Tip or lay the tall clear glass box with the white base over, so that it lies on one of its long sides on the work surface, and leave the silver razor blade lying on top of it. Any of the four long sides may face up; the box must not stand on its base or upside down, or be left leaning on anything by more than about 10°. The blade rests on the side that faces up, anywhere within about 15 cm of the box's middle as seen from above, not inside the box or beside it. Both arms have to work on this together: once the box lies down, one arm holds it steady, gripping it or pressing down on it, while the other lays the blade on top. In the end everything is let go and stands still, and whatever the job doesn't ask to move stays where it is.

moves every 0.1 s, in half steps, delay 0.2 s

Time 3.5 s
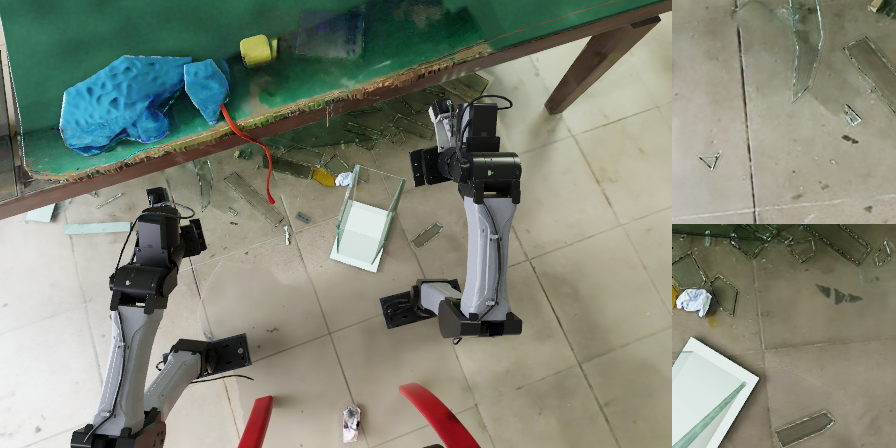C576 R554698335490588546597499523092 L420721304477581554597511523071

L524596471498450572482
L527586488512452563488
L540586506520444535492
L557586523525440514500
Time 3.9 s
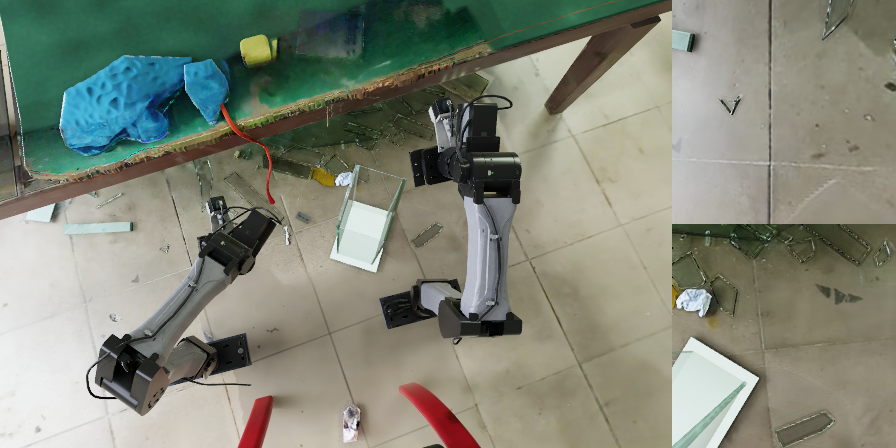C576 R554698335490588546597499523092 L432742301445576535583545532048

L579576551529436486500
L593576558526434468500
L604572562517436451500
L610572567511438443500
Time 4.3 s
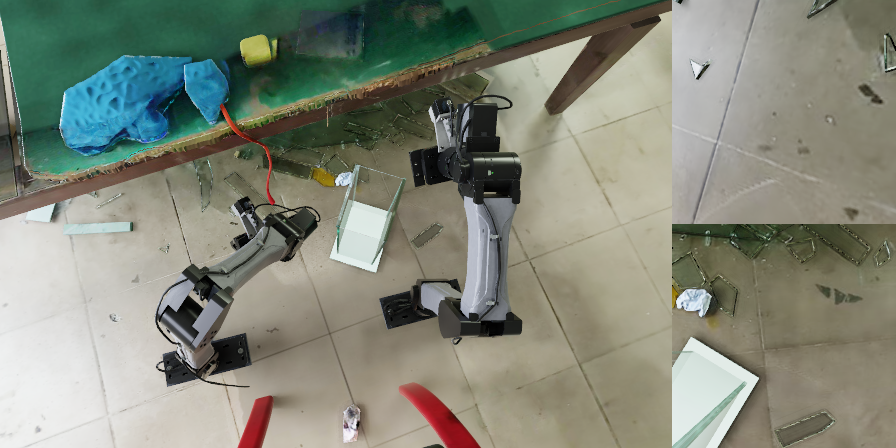C576 R554698335490588546597499523092 L444760307435572524569544557044

L604560568508446440500
L594550566503452444500
L577536553499464452500
L567526546498472460500
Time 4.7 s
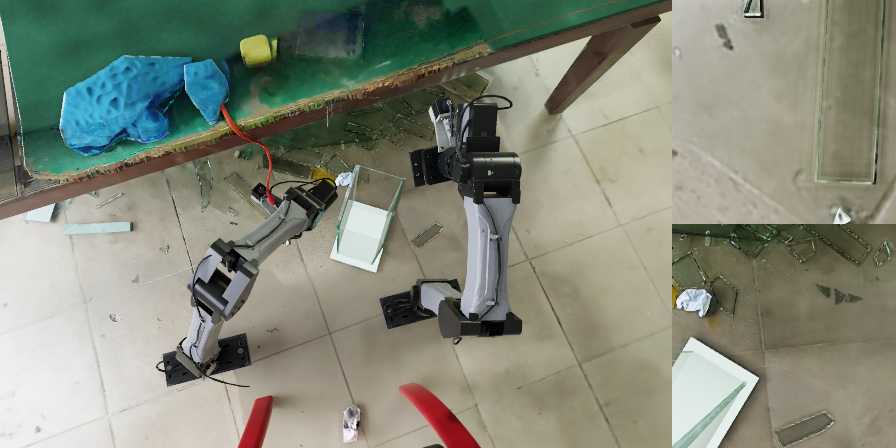C576 R554698335490588546597499523092 L464770321454587517560516578044

L550520531496480470500
L537516524495484478500
L515516509493488488500
L500514500492492496500
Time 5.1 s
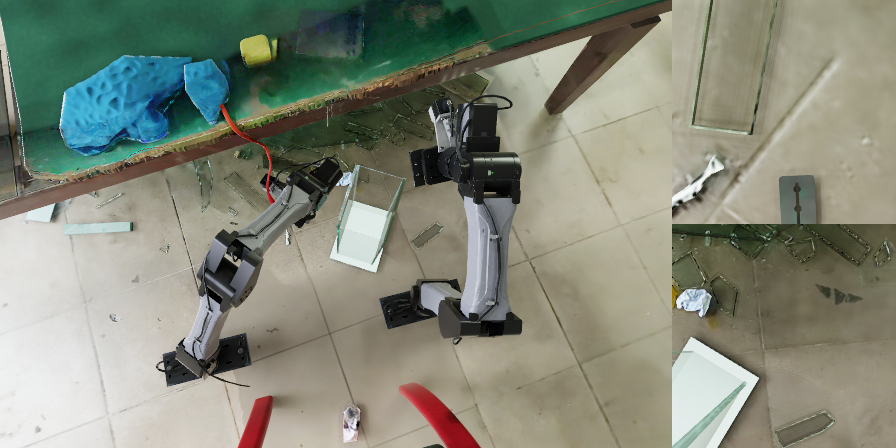C576 R554698335490588546597499523092 L476772330474595516552500585044

L490514493492494502500
L488514495492494504500
L488514495492494504500
L486512495494496506500
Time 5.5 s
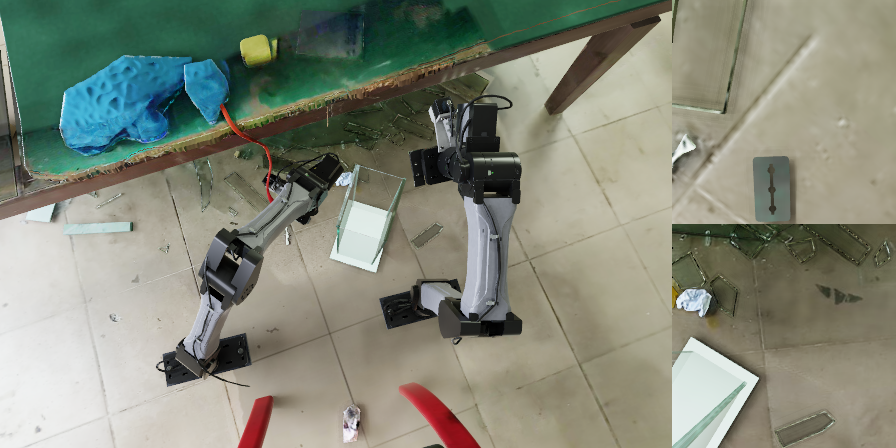C576 R554698335490588546597499523092 L479773331479597515550497586044

L487510491494496506500
L487506489494498506500
L489502489494498506500
L491500491496500504500
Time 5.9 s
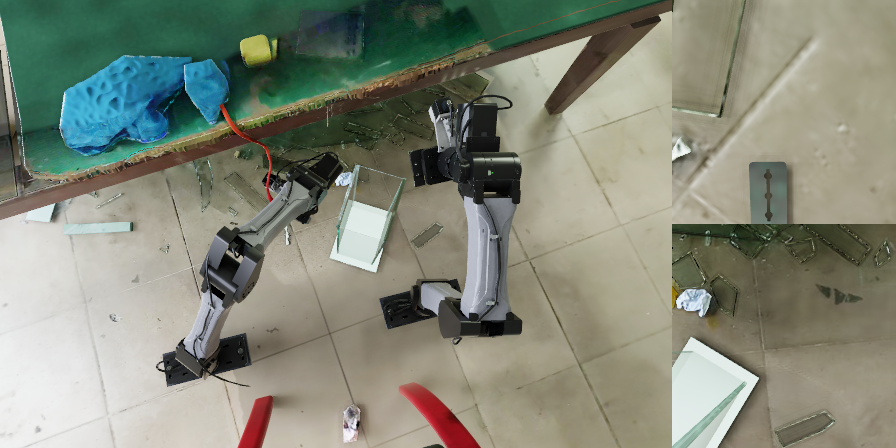C576 R554698335490588546597499523092 L478774332479597514549498587044

L494500496
L496500498
hold
hold
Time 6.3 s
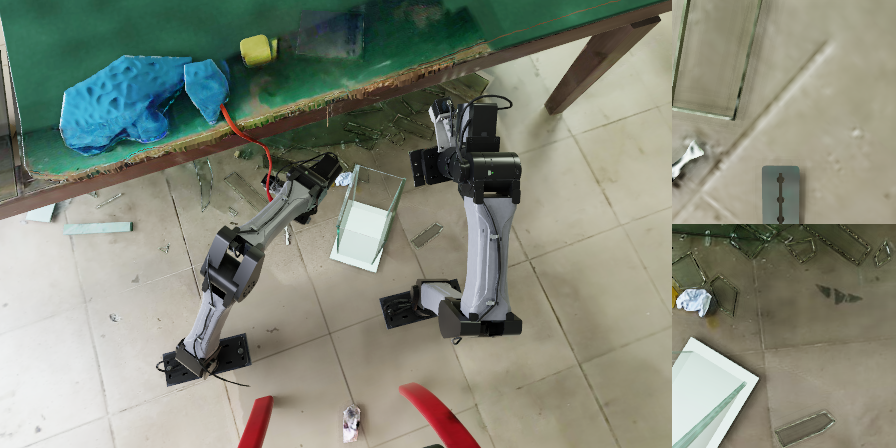C576 R554698335490588546597499523092 L477774331478597512548501588044

R485496491504490502495 L500512498
R467494480508482504495 L502528496500500502500
R438490460515464509492 L502544494502500504500
R411478445525448514492 L504560494
R400470434531438518492 L506568494
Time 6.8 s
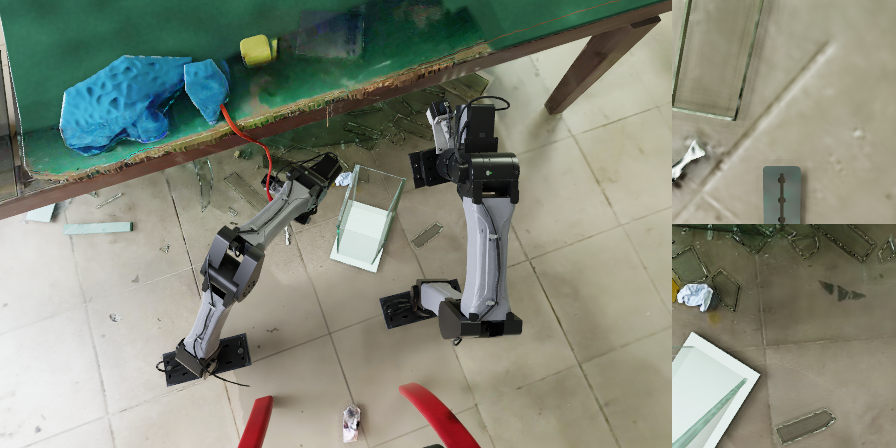C576 R552700334489589545597499526087 L477775330477597511548501588044

R398470436531434520492 L508564500506500502500
R400480436527432522492 L510552505508500500500
R398486438525430522492 L512544507508502500500
R400490434525428522492 L512538507508502500500
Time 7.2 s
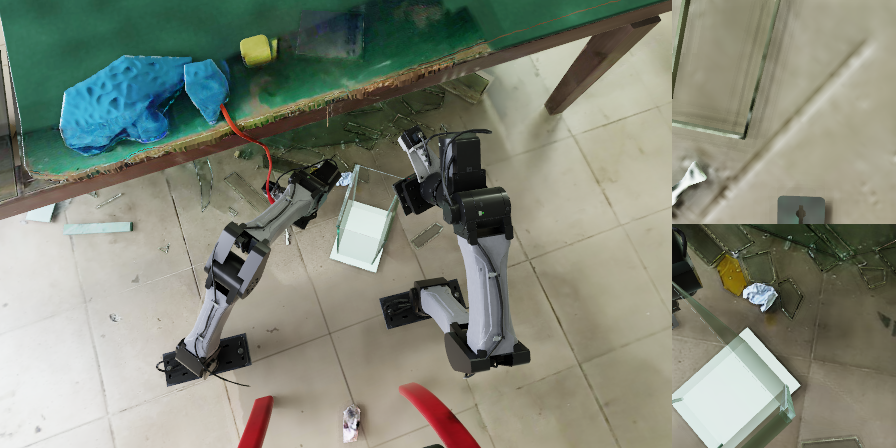C576 R539698323470583548585500552075 L476783329475597509547504588044

R402490432525428524492 L510536505508502500500
R410490434521434523492 L508536502506502502500
R417492441519438523492 L508534500506502502500
R427492451515446521492 L508532500506502502500
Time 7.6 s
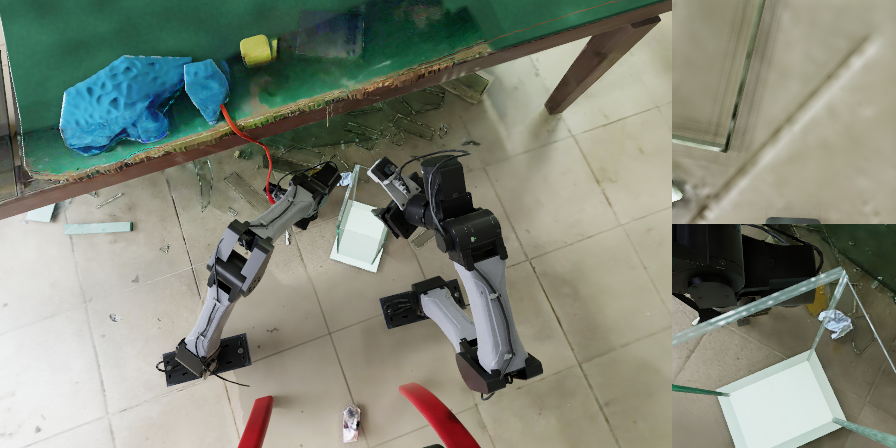C576 R525700312449576540563501578063 L476787329476597509547503588044

R437494456513454521492 L508528500506502502500
R448490465513464519492 L508522500506502502500
R458490469511470519494 L508520500506504502500
R471484480509480517500 L508520498506504502495
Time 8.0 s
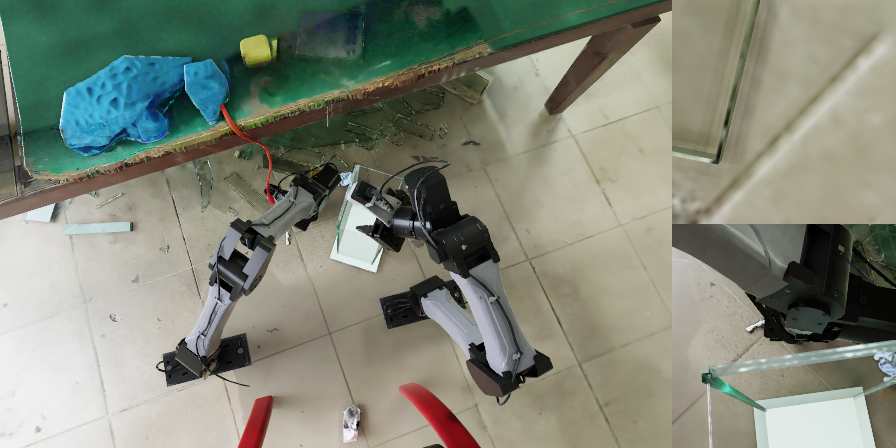C576 R516703305436572528542502591051 L476790330476597510546503589044

R479482487507486512500 L508520498504504502495
R485480491507488510500 L506520496504504502492
R487482491505490510500 L506520494504504502492
R489482491505492510500 L504520492502502502492
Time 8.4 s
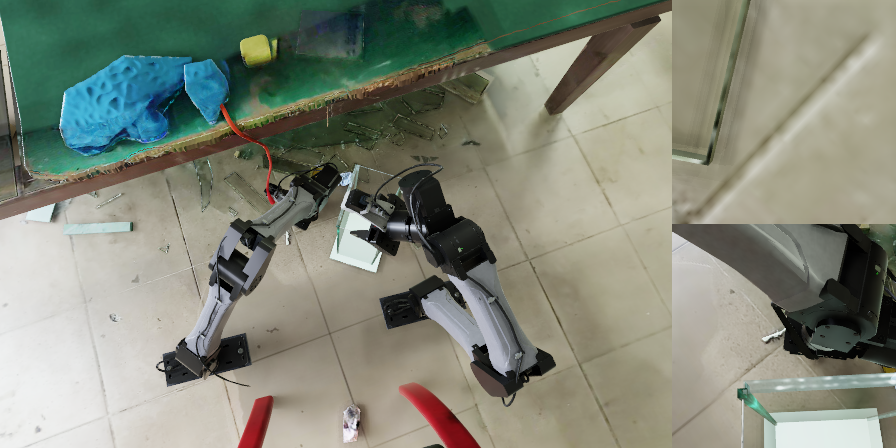C576 R513704303432569524535501594047 L477790330476596511546501589038

R489482491505492510500 L503518490498502500492
R492486494504494508500 L501518488496500498492
R494490494504496506500 L503518488494500498492
R496494496 L503518488494500498492
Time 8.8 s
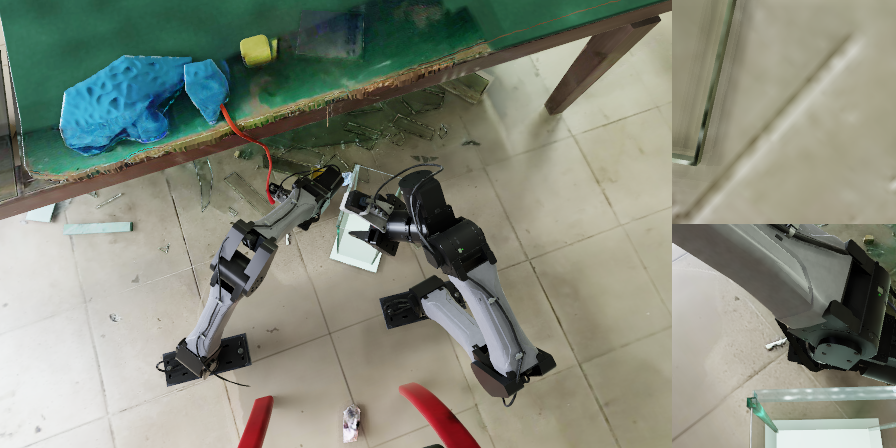C576 R512702302430567524533501595047 L477790331474596514548500588026

L503518490494500498492
L503518490494500498495
L503518490494500498495
L503518490494500498506
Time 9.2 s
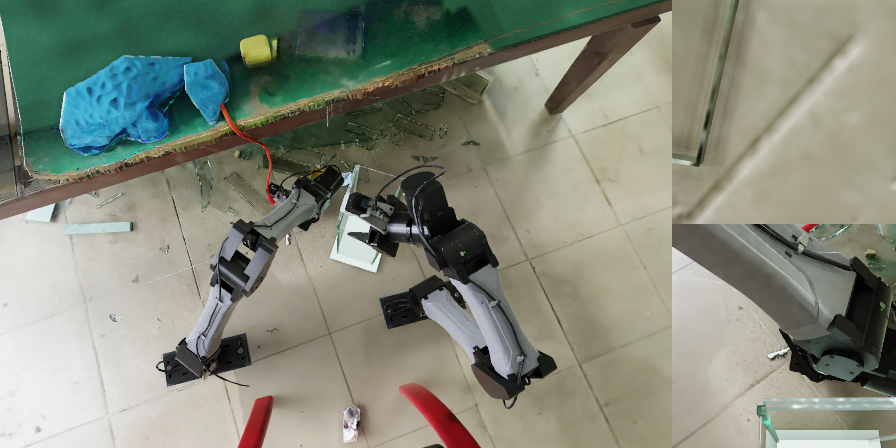C576 R511701302428565524531500595047 L477790331474595514548500588022

L503518490
L503518490
L503518490
L503518490
L503518490
L503518490
L503518490
L503518490
L503518490
L503518490
L503518490
L503518490
R498518500497500488500 L503500490
R494532496491500475500 L503482490
R492548496490502465500 L503458490
R496556502486506459500 L503436490
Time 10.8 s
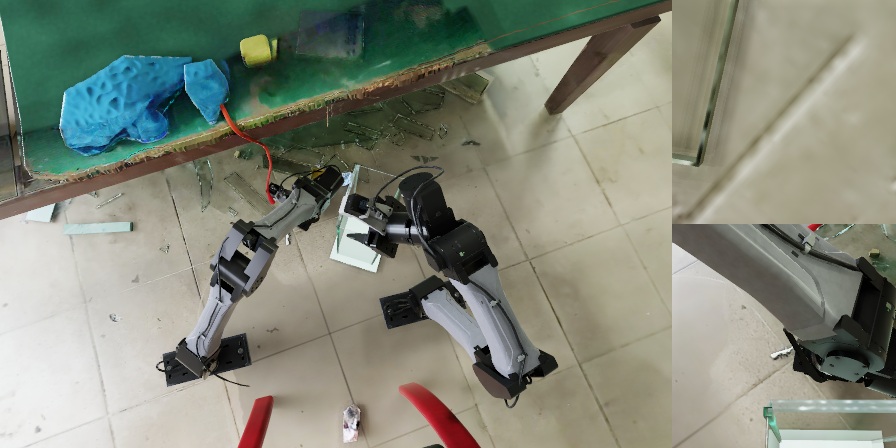C576 R510702301428566522529500596047 L477790331474595514548500588022

R506556506490510463500 L505416482505504490500
R513550509494512470500 L507398478519506483500
R517542509497512480492 L509380479534510476500
R518542505499508486492 L522366493546512467500
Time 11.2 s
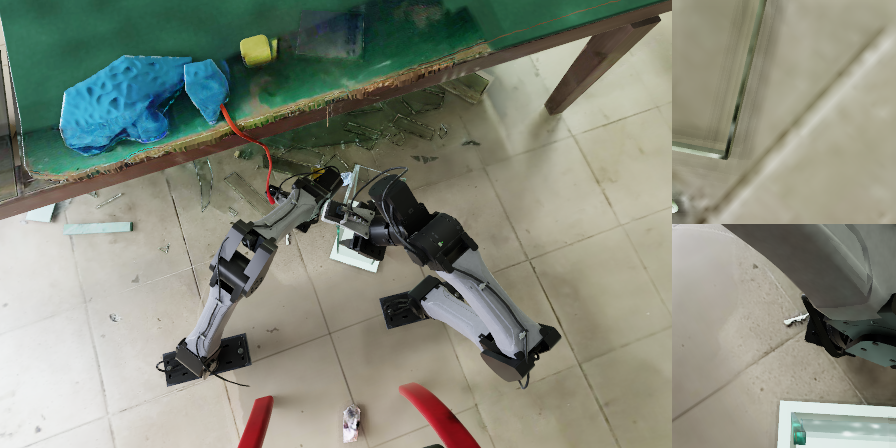C576 R507710299438577516527501596047 L475789327473596510548504588022

R514536505499506490487 L528368502552514463500
R510520507502504494490 L524380499550514463500
R506504508506504498465 L514390493548516463500
R506498508506504498469 L509392489548516461500
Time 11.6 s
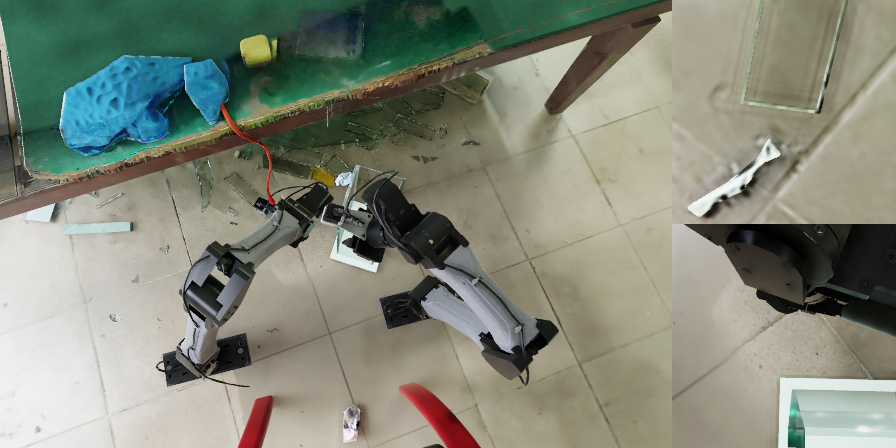C576 R508716299445582514529503596034 L473778318483596523551489585022

R506498508504504498488 L499392482549518459500
R504498502502502500495 L495392480547518457500
R504498502502502500495 L481396485527516458500
R504498502502502500495 L468402496509514456500
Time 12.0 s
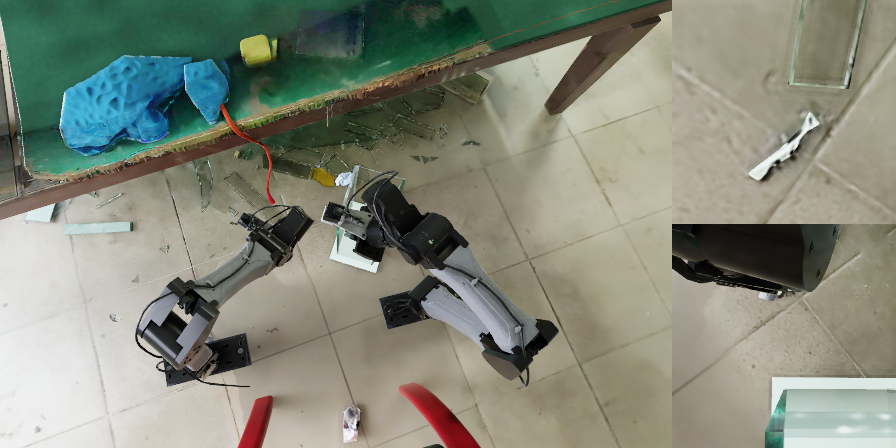C576 R509717300445582517530501595006 L467771308497593536553471580022

R504498502 L457414513483504457500
L447436509462498460500
L452448503451494455500
L460450504449488449500
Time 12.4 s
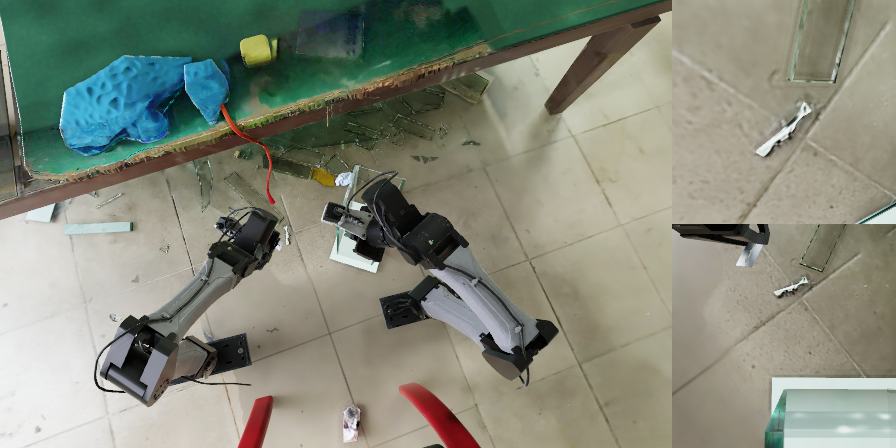C576 R509717300445582517530501595006 L459762307514593534545463581022

L464456494455484445500
L471458488461482446500
L483456489475484448500
L488454497485484453500
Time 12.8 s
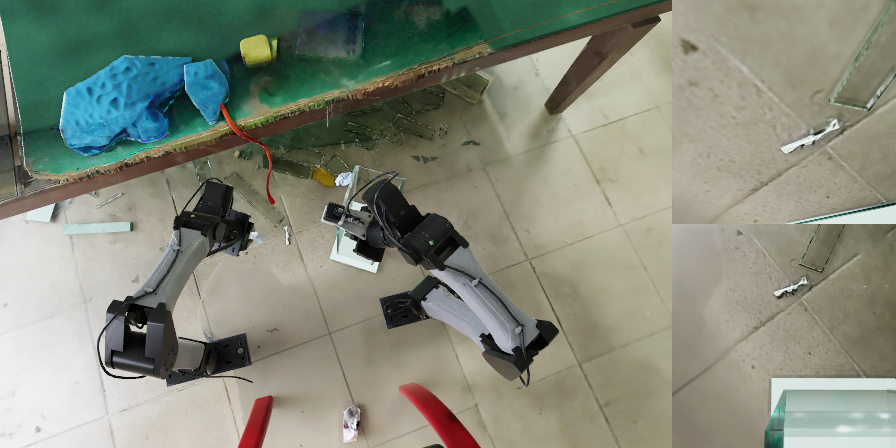C576 R509717300445582517530501595006 L448761308531594511526480594022

L494454502494488462500
L498454508500490468500
L503456510505496476500
L505458510507500484500
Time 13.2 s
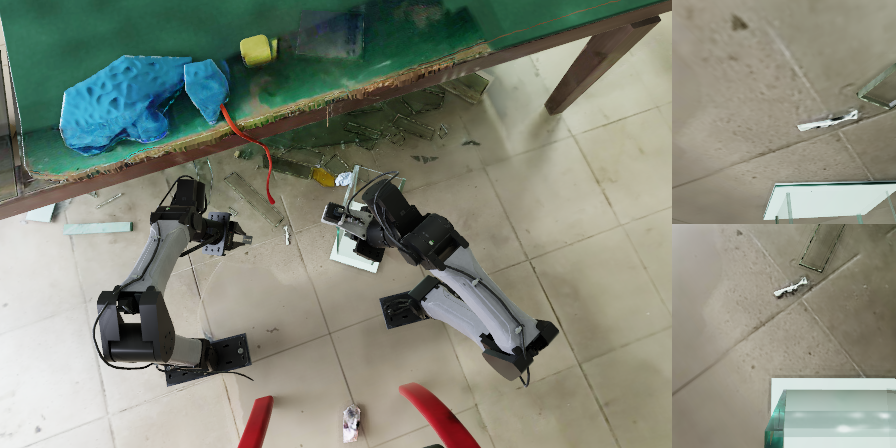C576 R509717300445582517530501595006 L444761306548588503512490599022

L507460510509502489500
L503462510508502492500
L503464512510502495500
L501464512510502495500
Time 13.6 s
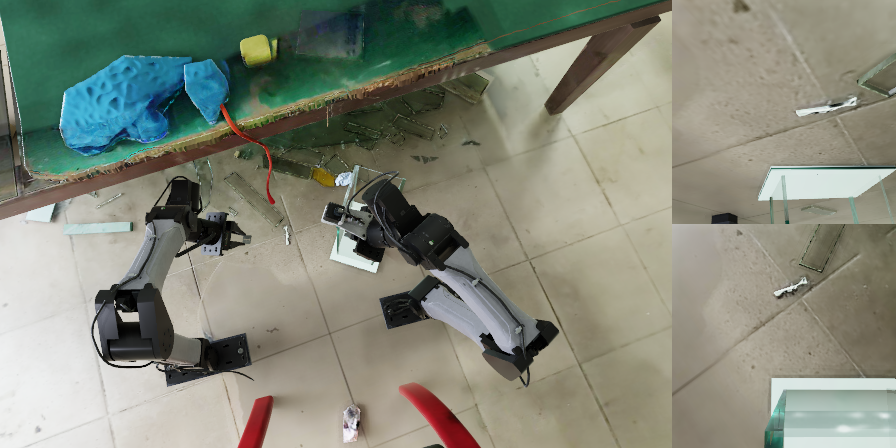C576 R509717300445582517530501595006 L444760306553585503509491599022

L501466512510500495500
L499470512508500496500
L500476506508500498500
L500482504506500500500
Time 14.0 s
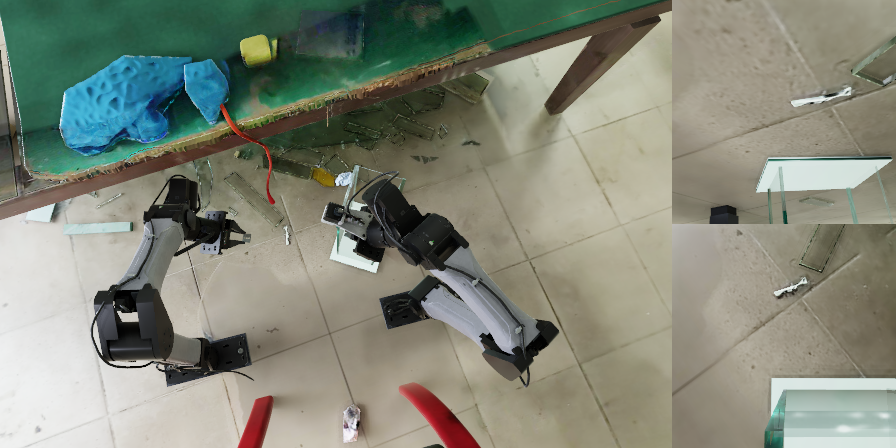C576 R509717300445582517530501595006 L444758307555584504509489599022

L500490502
hold
hold
hold
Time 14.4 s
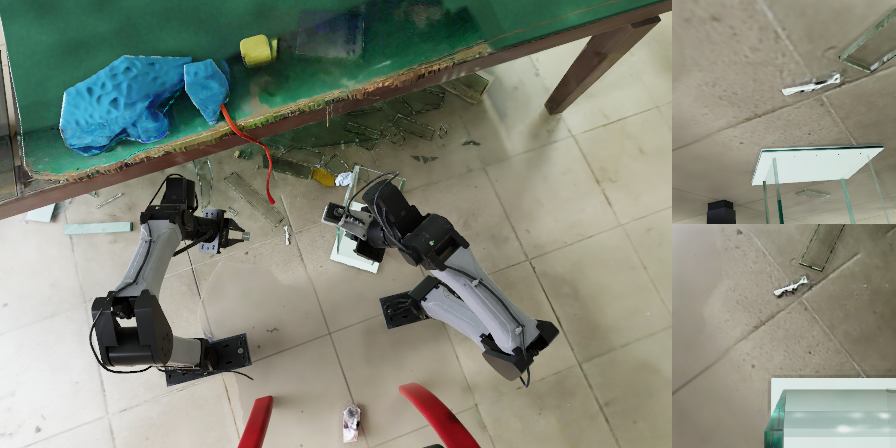C576 R509717300445582517530501595006 L444756307555583506509486599022

R496486496496508500495
R492472494490514501495
R474456492490526503495
R454438493489534509495
R432440490495534516495
R421440489499532522495
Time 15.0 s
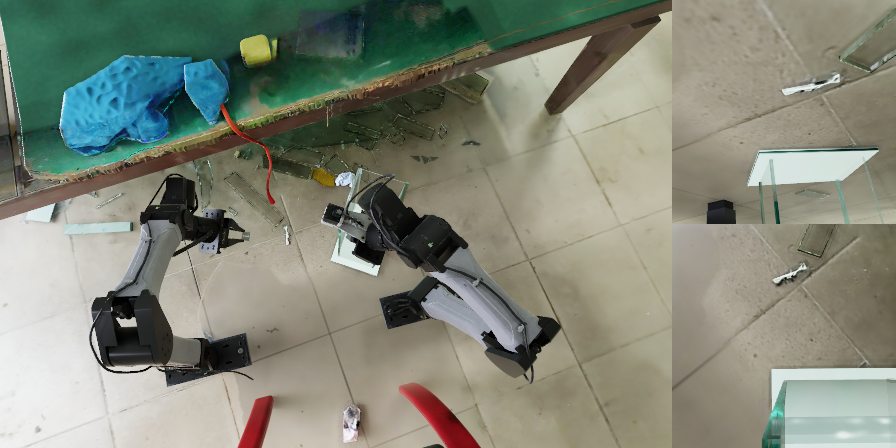C576 R509717298451585517535501594006 L444756307555583506509486599022

R412442491504528526495
R406440496506526528495
R400438498506526530495
R394438498508524533495
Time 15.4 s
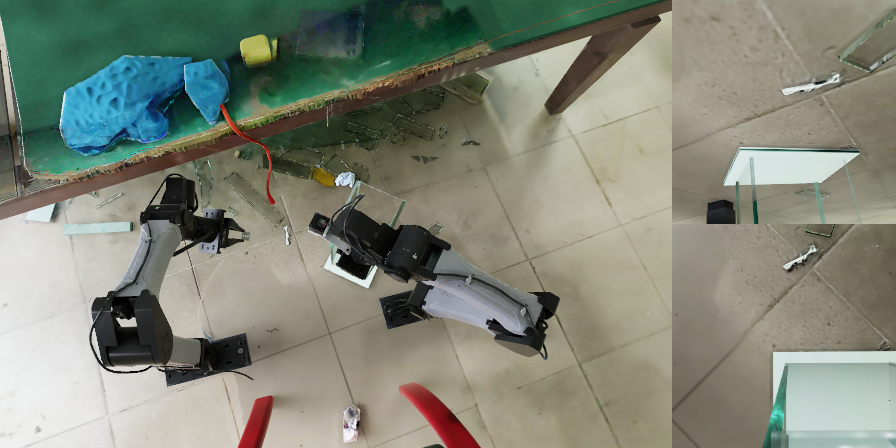C576 R504717291458589519544502590006 L444756307555583506509486599022

R390438497508524535495
R388438499510524535495
R386440499510524535495
R386440499510524535495
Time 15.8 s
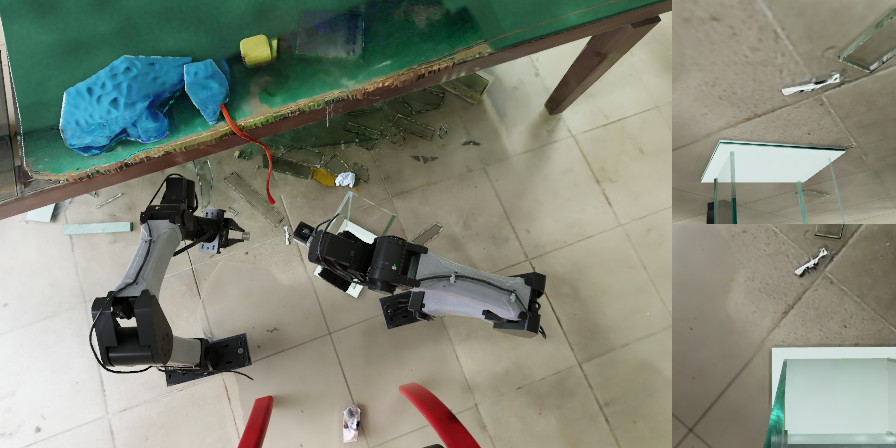C576 R497717287461589522551501586006 L444756307555583506509486599022

R386440499510524535495
R388442499510524535495
R388442499512524533495
R392444497512524533495
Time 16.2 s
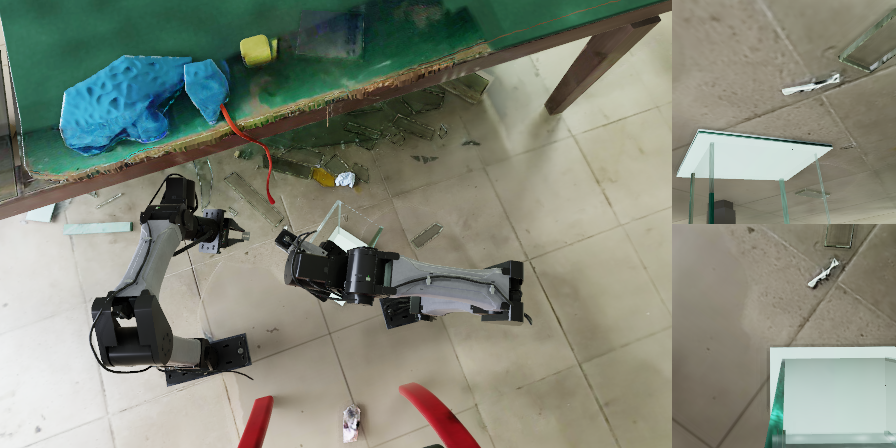C576 R488717283463589526557500582006 L444756307555583506509486599022

R394444498512524531495
R398444498512524531495
R402446498512526529495
R406446498512526529495
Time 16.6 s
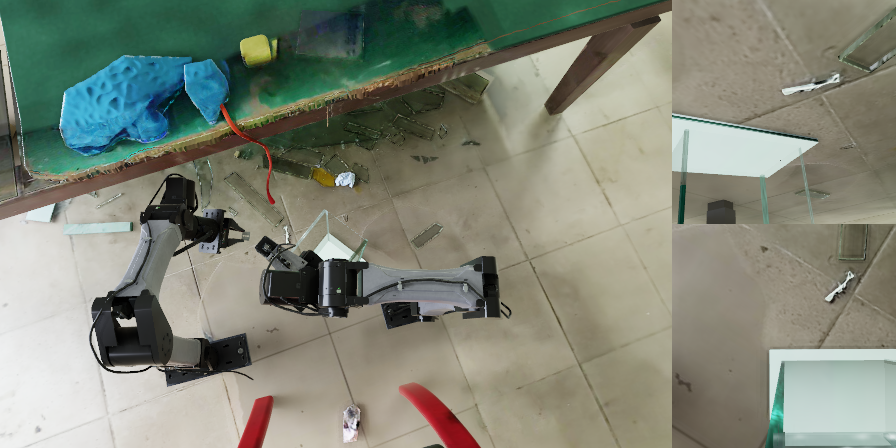C576 R479717279465589529563500577006 L444756307555583506509486599022

R410448499512526527495
R414448501515526525495
R406448496510524527495
R400446490508522531495
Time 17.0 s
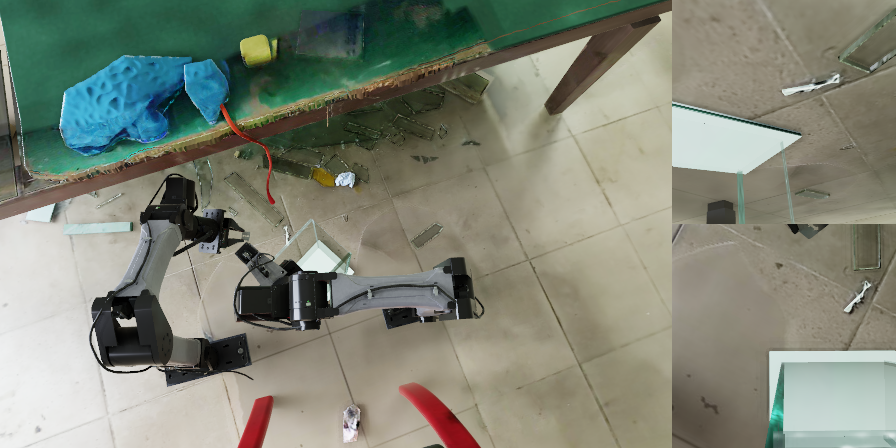C576 R470717276467589532570500572006 L444756307555583506509486599022

R410436501504522538495
R421426511499524546495
R435416522495524554495
R436410528490522560495
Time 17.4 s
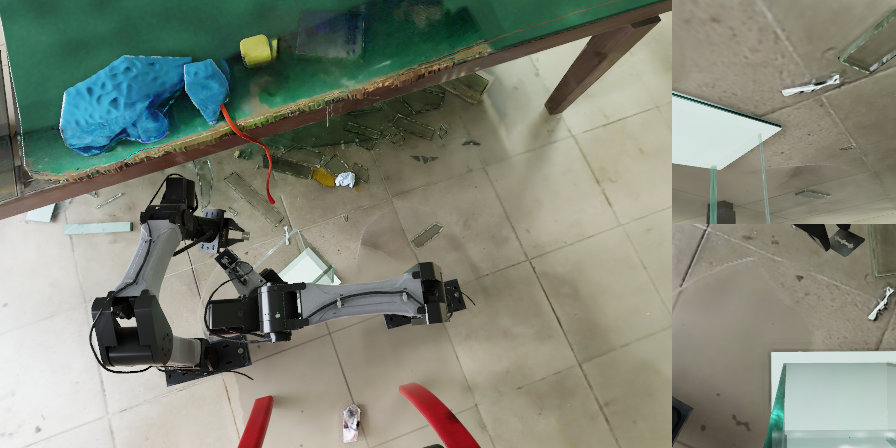C576 R460717272468588534574502567006 L444756307555583506509486599022

R448414533486520563495
R462418540482516567495
R487418543478512571495
R501422542474508569495
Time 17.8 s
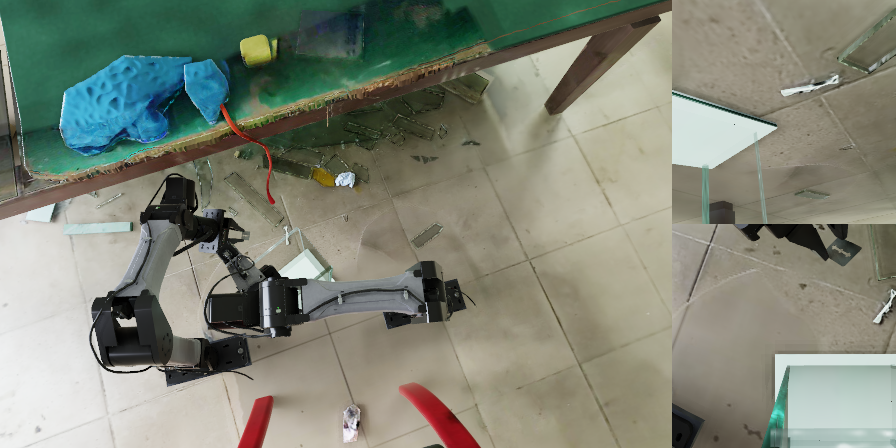C576 R460715275465587534578507563006 L444756307555583506509486599022

R490432527476504561495
R489440521477498557495
R493446520477494555495
R493448516479492553495
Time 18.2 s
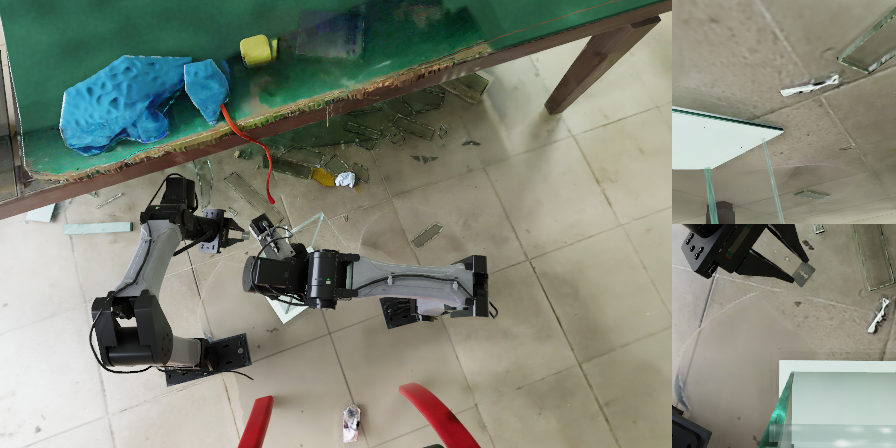C576 R470710284454583530579524556006 L444756307555583506509486599022

R501454518477492553495
R503462518477490551495
R491466509479488547495
R495470510477486547495
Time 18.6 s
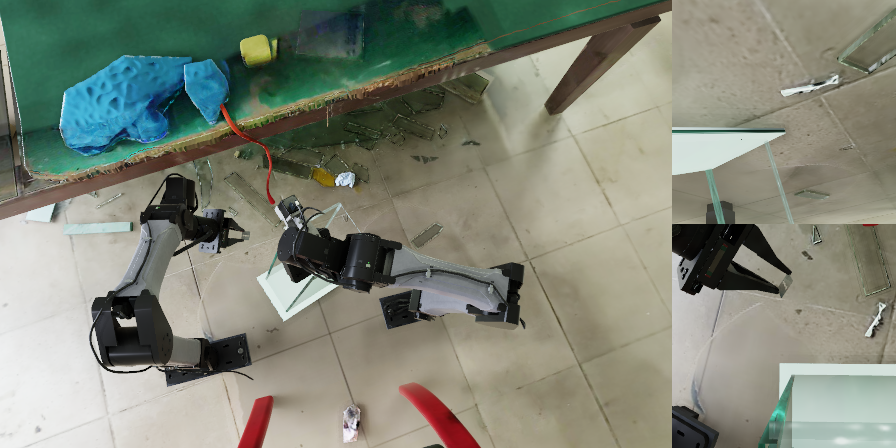C576 R480708291444579526577537553006 L444756307555583506509486599022

R499476512477482547495
R486476497479478543495
R490480499479478541495
R492484502481476541495
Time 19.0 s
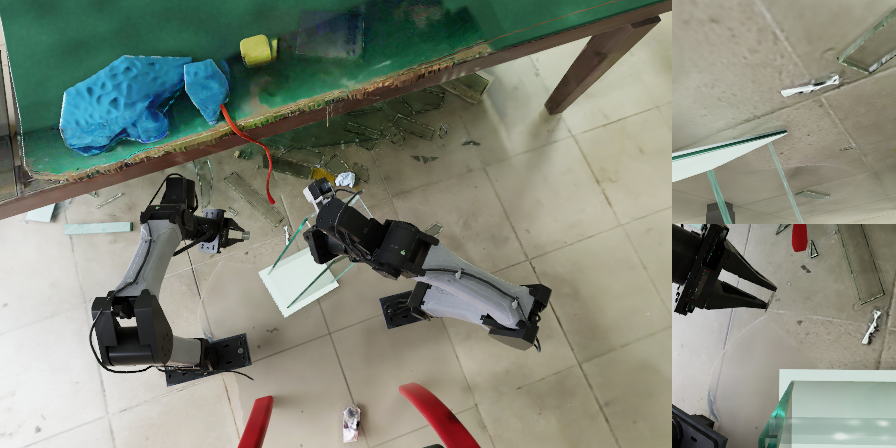C576 R489707298436573525574549546006 L444756307555583506509486599022

R506488506479474545495
R511492511479474545495
R509498509481472543495
R509502511483470543495
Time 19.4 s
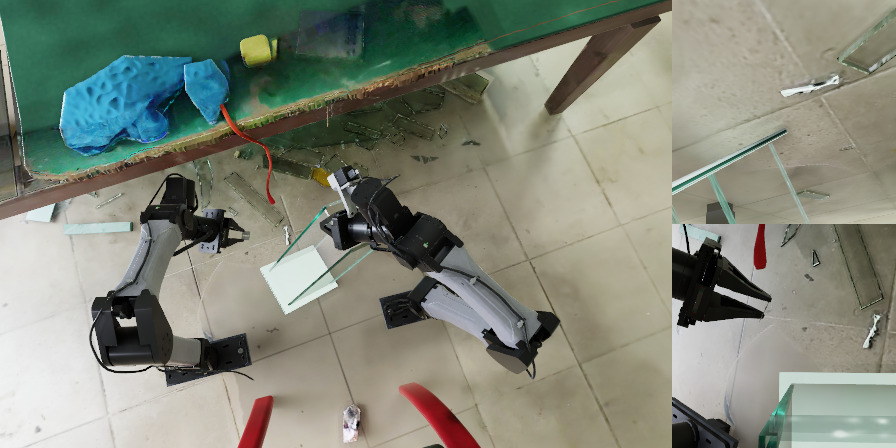C576 R497707304429567522569559542006 L444756307555583506509486599021

R513508513483470543495
R519514513485472541495
R523520513486472539495
R527526516486474537495
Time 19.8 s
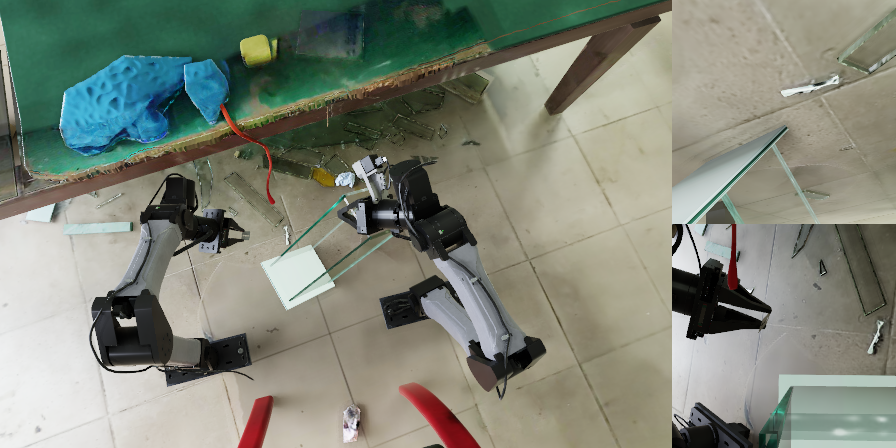C576 R506709310421558519561570537006 L444756307555583506509486599021

R529530516488474535495
R531534514490476533495
R534542508490476531495
R536546500490478529495
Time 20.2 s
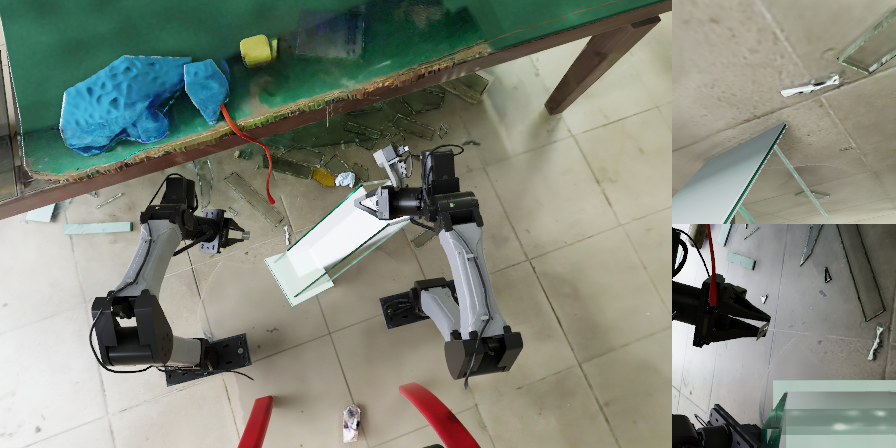C576 R515713317415550515552579533006 L444756307555583506509486599021

R536544494490476527495
R535540484488472525495
R530544494490472525495
R528548506493476524495
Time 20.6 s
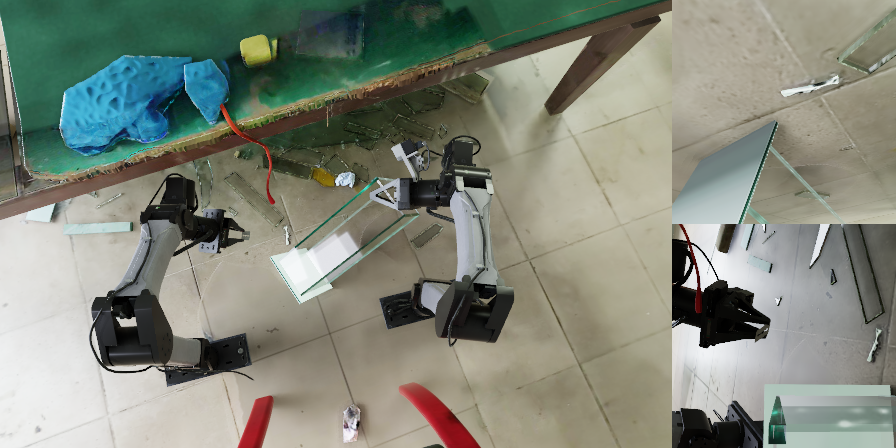C576 R524720323409540510541587528006 L444756307555583506509486599021

R514554499493482522495
R500558492495486520495
R487562481495488516495
R481570475495492516495
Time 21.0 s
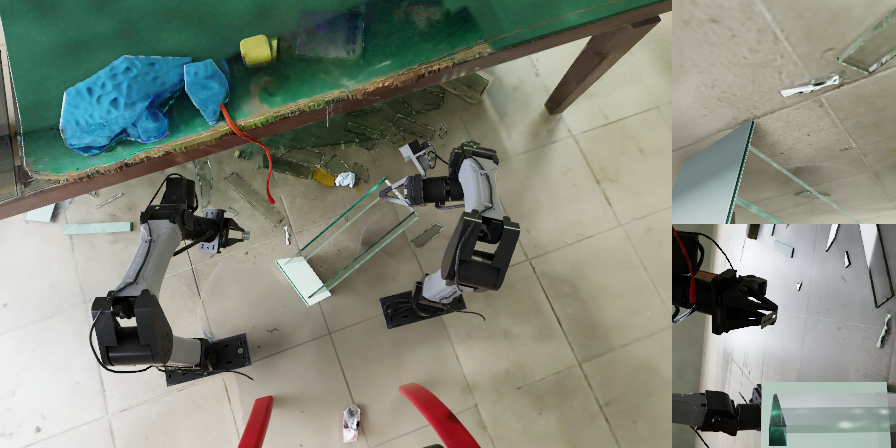C576 R529729325404529502529593522006 L444756307555583506509486599021

R479572479497494514507
R479572487499496512500
R478568495501498510509
R480562497503502510500
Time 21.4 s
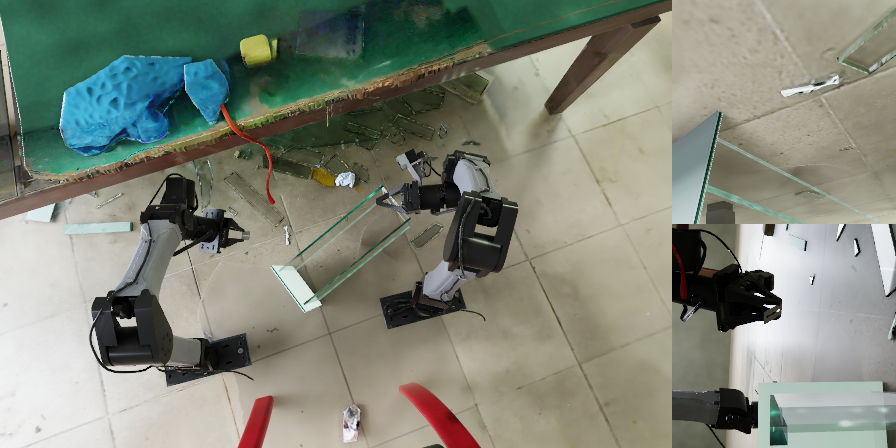C576 R527737323403522500522596515007 L444756307555583506509486599021

R482556499501504510509
R484552501499506512500
R486548505497508514509
R488540507497508516500
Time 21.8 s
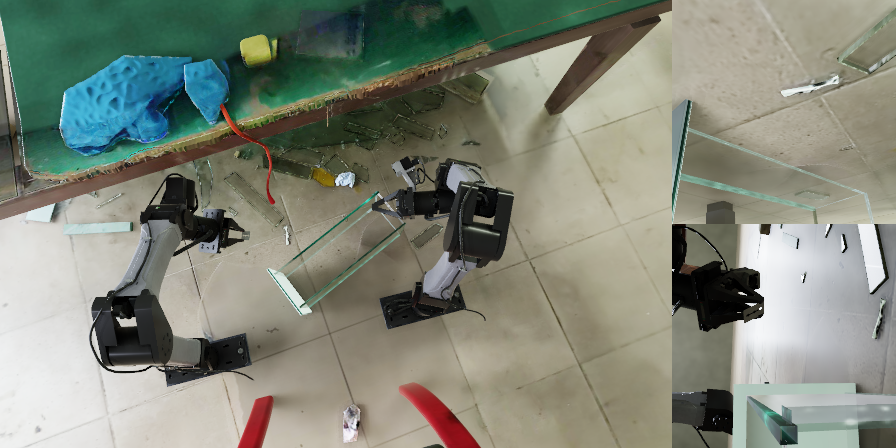C576 R526746323402521500521597514011 L444756307555583506509486599021

R490528505497508516500
R490520503495508516500
R490514501495508516500
R492516500493508518500
